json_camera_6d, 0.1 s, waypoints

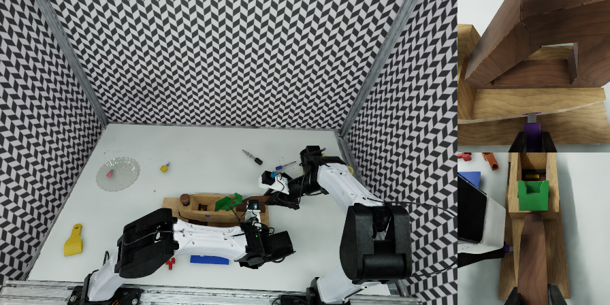R 127 151 775, -71 42 56, 5 -76 64, 22. L 67 243 800, 0 -13 99, 100 7 1, 13. Camera 817, 1 -65 -76
{"right": {"position": [0.127, 0.151, 0.775], "rotation": [-0.697, -0.489, -0.524, 0.053, -0.765, 0.642], "gripper": 0.022}, "left": {"position": [0.067, 0.243, 0.800], "rotation": [0.066, -0.990, -0.126, 0.998, 0.066, 0.009], "gripper": 0.013}}

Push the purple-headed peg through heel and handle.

{"right": {"position": [0.127, 0.151, 0.775], "rotation": [-0.697, -0.483, -0.530, 0.039, -0.764, 0.644], "gripper": 0.000}, "left": {"position": [0.065, 0.223, 0.804], "rotation": [0.039, -0.983, -0.177, 0.999, 0.038, 0.009], "gripper": 0.000}}
